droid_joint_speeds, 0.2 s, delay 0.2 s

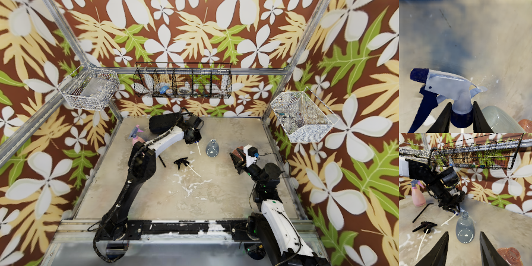R joints -9 50 13 35 -42 1, 296 -230 216, 83 55 -6, 55 -83 -1, 42. L joints -36 144 129 -48 -1 -53, 487 -35 58, 37 -24 -90, 23 -91 34, 29. Camera -48 -54 797, 62 -1 -78, 0 -100 1

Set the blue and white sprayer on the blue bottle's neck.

[0.00, 0.00, 0.00, 0.00, 0.00, 0.00, 0.55, -0.15, -0.30, -0.33, 0.43, -0.25, 0.19, 1.00]
